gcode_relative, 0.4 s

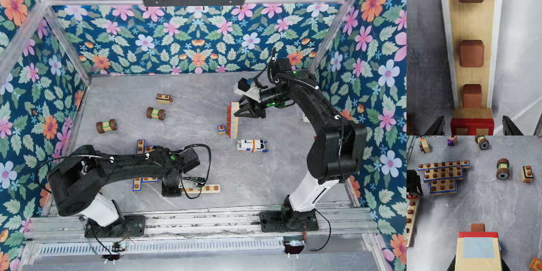R 340 -131 234, 6 81 -59, 100 -9 -2, 32. L 128 107 28, 0 2 -100, -100 2 0, 52. Camera -148 10 877, 51 -2 -86, -3 -100 1

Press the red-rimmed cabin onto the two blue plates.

T1 G91 G1 X0.0 Y0.0 Z0.0 A0.0 B0.0 C0.0 S0.0
T2 G91 G1 X3.0 Y-5.2 Z36.1 A-1.8 B-1.0 C0.1 S52.8
